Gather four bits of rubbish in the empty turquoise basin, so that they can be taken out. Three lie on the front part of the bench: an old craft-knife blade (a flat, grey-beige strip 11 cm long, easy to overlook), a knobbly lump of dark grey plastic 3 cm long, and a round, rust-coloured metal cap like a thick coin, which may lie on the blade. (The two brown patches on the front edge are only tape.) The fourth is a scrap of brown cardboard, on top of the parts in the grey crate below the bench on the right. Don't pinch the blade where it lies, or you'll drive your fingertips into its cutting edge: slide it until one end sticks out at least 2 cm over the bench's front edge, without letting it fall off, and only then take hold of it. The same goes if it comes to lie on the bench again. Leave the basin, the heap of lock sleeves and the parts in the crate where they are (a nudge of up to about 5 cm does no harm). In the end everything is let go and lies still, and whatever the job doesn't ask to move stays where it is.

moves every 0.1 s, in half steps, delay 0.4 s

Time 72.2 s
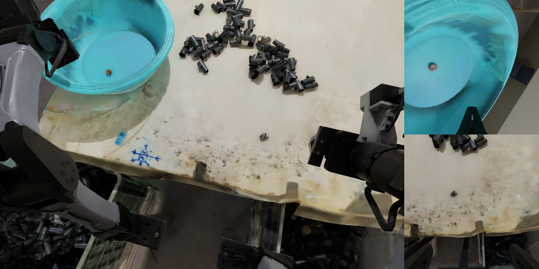C571 R565602281513589545597499474092 L403623364479571567461431561001

L523572579503514497500
L520566565501512498500
L519576559499510496500
L514576558499510494500
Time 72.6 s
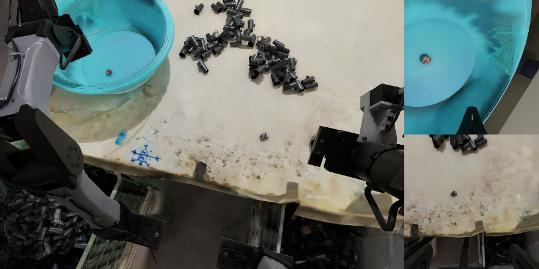C571 R565602281513589545597499474092 L409628373483572568465432564001

L512588565501512494500
L511582553499510494500
L512588551496510493500
L513586554498510492500
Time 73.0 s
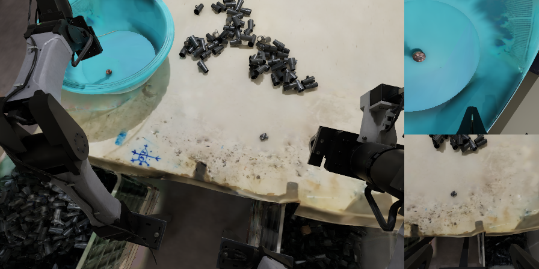C571 R565602281513589545597499474092 L412637380489573567467434567001

L515594562498512492500
L513590546496510493500
L512598542494510493500
L512600540492510494500
